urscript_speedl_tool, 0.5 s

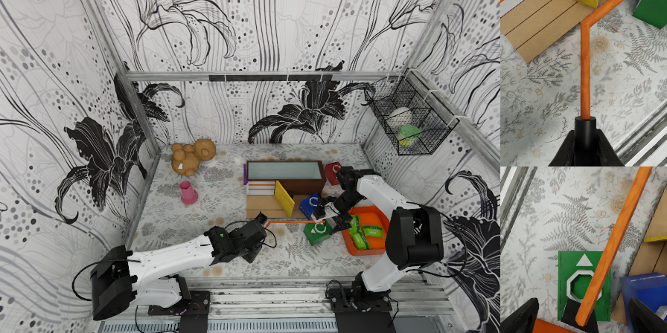R 282 798 392, -40 90 -17, -38 1 92, 88. L 6 791 305, 32 86 39, 77 0 -64, 17. Camera 908, 0 77 64, 100 0 0

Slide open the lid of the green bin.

speedl(in_tool([0.000, 0.000, 0.000, 0.00, 0.00, 0.00]), a=5) # right
rq_move(1) # right
speedl(in_tool([-0.001, -0.003, 0.001, 0.00, 0.00, 0.00]), a=5) # left
rq_move(255) # left
